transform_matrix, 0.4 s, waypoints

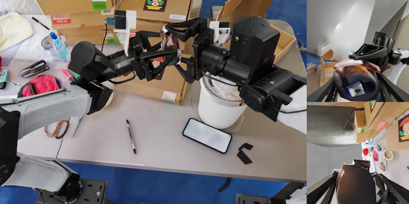R 307 14 346, 54 83 -16, -11 -12 -99, 93. L 298 23 351, 26 -93 26, -95 -19 26, 81. Camera -75 0 718, 51 10 -86, 10 -99 -6
right matrix: 0.835 -0.113 0.538 0.307 -0.549 -0.118 0.827 0.014 -0.029 -0.987 -0.161 0.346; gripper: 0.093
left matrix: 0.188 -0.948 0.259 0.298 0.315 -0.192 -0.930 0.023 0.930 0.256 0.262 0.351; gripper: 0.081

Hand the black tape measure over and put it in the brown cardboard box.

right matrix: 0.836 -0.102 0.538 0.311 -0.547 -0.110 0.830 0.018 -0.025 -0.989 -0.148 0.354; gripper: 0.073
left matrix: 0.190 -0.948 0.255 0.298 0.310 -0.189 -0.932 0.023 0.931 0.256 0.259 0.351; gripper: 0.071
